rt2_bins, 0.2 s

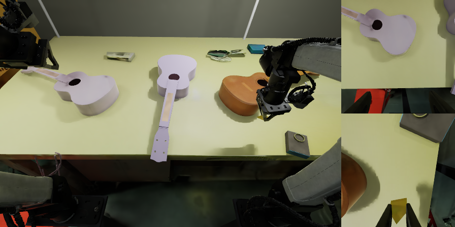R 284 -334 110, 0 -18 -98, -100 -3 1, 20. L 278 348 311, 50 1 -87, 1 -100 0, 80. Camera -85 -3 553, 65 1 -76, 2 -100 0

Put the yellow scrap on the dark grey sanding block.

0 111 95 123 128 129 105 241 128 128 128 128 128 128 38
